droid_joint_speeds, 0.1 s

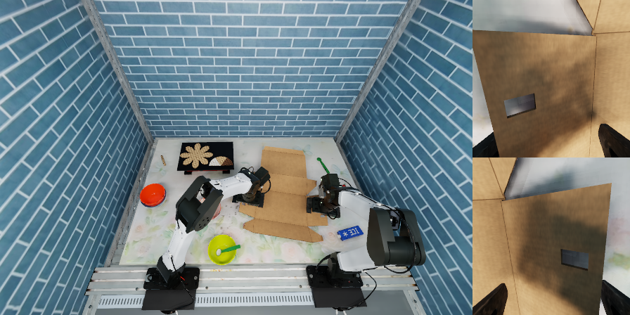R joints -2 84 40 -35 1 9, 260 -316 29, 20 -2 -98, -19 -98 -1, 92. L joints -46 123 88 -46 -6 -34, 314 4 23, 18 -3 -98, -20 -98 0, 92. Camera -135 77 889, 64 -2 -77, -1 -100 1

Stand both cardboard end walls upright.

[-0.01, 0.00, 0.00, 0.00, 0.00, -0.01, 0.00, 0.01, 0.00, -0.01, 0.00, 0.00, 0.01, 0.00]
